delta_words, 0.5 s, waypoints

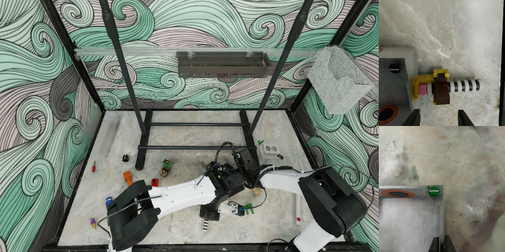R 116 800 339, -70 70 14, 21 0 98, 4. L 83 764 202, 1 100 -2, -19 -2 -98, 37. Camera 844, 1 78 63, 100 -1 0

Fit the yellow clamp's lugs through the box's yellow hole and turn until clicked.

R right 0 tipaway 0 close 4 L left 121 up 31 away 29 tipaway 3 ccw 26 tipright 4 open 1
